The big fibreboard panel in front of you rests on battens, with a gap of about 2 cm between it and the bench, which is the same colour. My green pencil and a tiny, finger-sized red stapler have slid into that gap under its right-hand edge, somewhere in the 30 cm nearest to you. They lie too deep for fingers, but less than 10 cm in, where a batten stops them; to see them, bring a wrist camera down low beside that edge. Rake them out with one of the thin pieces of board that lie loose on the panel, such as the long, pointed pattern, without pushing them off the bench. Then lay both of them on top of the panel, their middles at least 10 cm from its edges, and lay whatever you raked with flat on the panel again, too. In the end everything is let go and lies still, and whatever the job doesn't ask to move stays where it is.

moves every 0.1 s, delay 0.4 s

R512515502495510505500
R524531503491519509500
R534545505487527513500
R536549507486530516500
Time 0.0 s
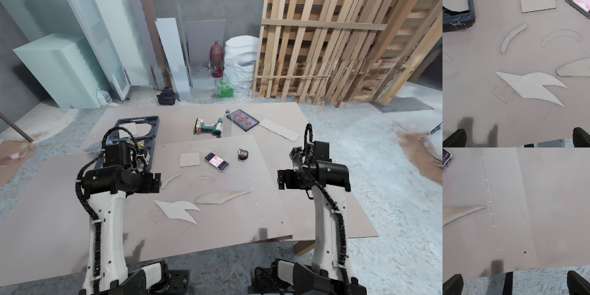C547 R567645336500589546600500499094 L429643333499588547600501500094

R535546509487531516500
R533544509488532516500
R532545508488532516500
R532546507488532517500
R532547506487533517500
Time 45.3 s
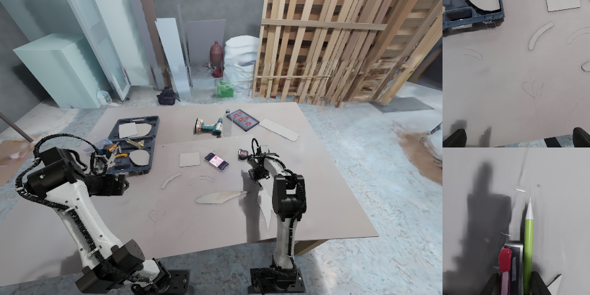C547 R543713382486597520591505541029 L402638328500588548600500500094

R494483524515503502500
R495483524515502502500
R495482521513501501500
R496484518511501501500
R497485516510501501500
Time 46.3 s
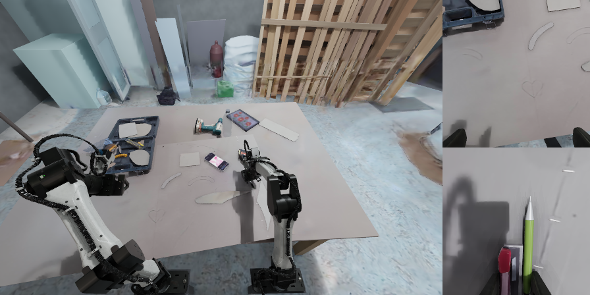C547 R537717385486595528592502539029 L402638328500588548600500500094

R498495510506501501500
R498495509505501501520
R498495509505501501520
R498495509505501500513
R498495509505501500500
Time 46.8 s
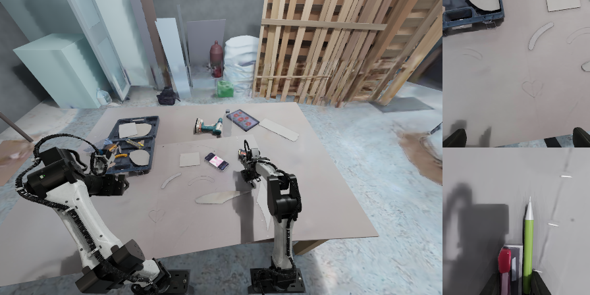C547 R537717386486594530592501539029 L402638328500588548600500500094

R499495509505501500500
R500495509505501500500
R500495509505501500500
R499495509505501500500
R499495509505501500500
R499495509505501500500
R499495509505501500500
R500495509505501500500
R500495509505501500500
R499495509505501500500
R500475505505501500500
R502456502505501500500
R505438495505501500500
R507420488505501501500
R505421496509501501500
R503428508513501502500
R506426503514500502500
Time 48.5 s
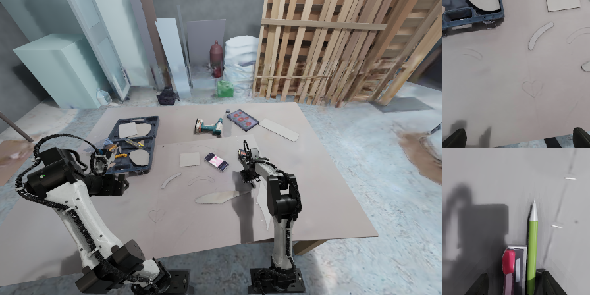C547 R536717384486595527592502540049 L402638328500588548600500500094

R510420491512500501500
R509424493512500501500
R505434500513500501500
R501451506512499501500
R500462508511499501500
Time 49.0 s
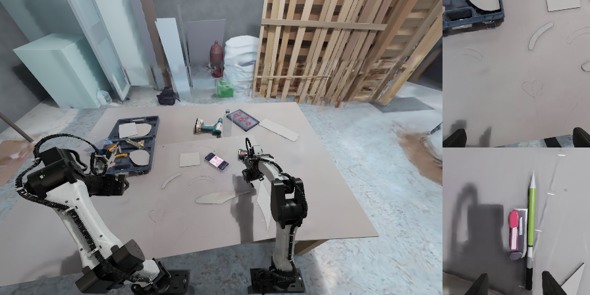C547 R539707378487596524592503538049 L402638328500588548600500500094

R500463510511499501500
R500462511512499501500
R500463511512499501500
R499466511511499501500
R499476509508500501500
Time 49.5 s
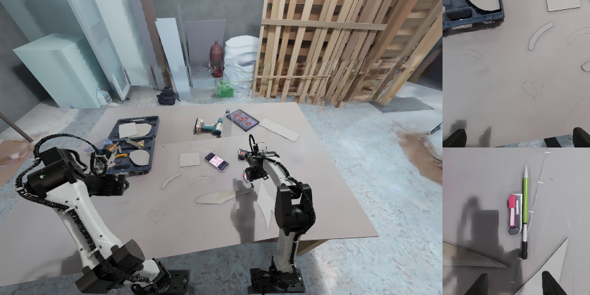C547 R541698374487596525593503538049 L402638328500588548600500500094

R499491506504500501500
R499502502
R499505501
R499505501
R499505501
